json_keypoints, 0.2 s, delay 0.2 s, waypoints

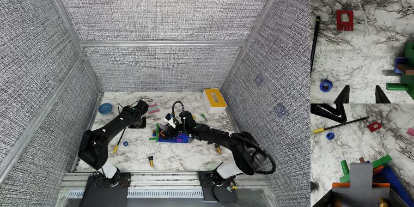R 275 -11 126, 25 78 -57, 89 -42 -19, 68. L 301 164 131, 26 0 -97, 1 -100 0, 33. Camera -138 52 897, 64 0 -77, 0 -100 -1
{"right": {"points": [245.6, -105.0, 194.7, 236.7, 7.5, 134.9, 314.2, -29.4, 118.0]}, "left": {"points": [269.4, 163.8, 247.1, 301.0, 137.4, 131.2, 300.5, 190.7, 131.2]}}

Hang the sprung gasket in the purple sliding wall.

{"right": {"points": [275.2, -140.1, 180.7, 282.5, -16.6, 152.6, 354.1, -52.1, 134.7]}, "left": {"points": [261.6, 112.3, 281.1, 320.1, 42.1, 199.8, 326.1, 85.2, 180.7]}}
